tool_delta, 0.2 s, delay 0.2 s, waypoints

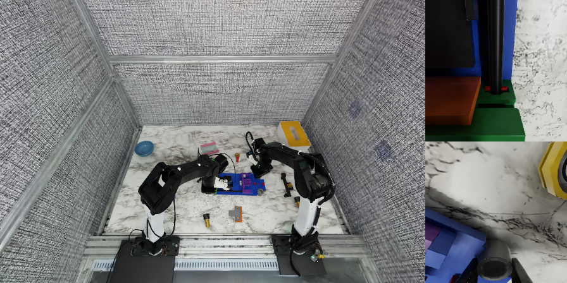R 245 870 476, -2 100 0, 87 2 49, 32. L -29 857 385, -5 100 0, -2 0 -100, 16. Camera 897, -1 77 64, 100 1 0

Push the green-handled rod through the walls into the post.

R501497504502502501468 L506486496526501496484
